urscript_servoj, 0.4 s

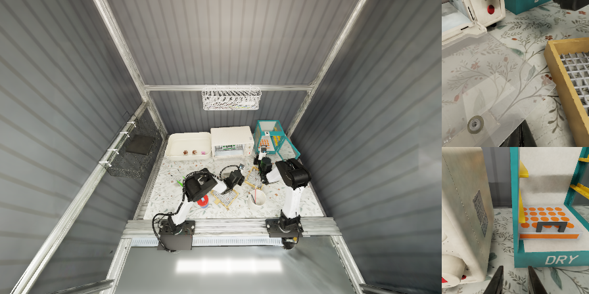R joints 13 116 36 69 15 3, 467 -241 87, 98 -4 -19, -4 -100 0, 25. L joints -55 125 58 35 -16 -10, 336 -97 13, 69 -51 -52, -60 -80 0, 0. Camera -115 49 882, 63 0 -77, -1 -100 -1
servoj([0.2261, 2.0217, 0.6273, 1.2047, 0.2665, 0.0441]) # right
rq_move(186) # right
servoj([-0.9534, 2.1737, 1.0072, 0.6085, -0.2746, -0.1700]) # left
rq_move(255) # left

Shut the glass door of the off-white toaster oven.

rq_move(183) # right
servoj([-0.9402, 2.2198, 1.0820, 0.6004, -0.2595, -0.1552]) # left
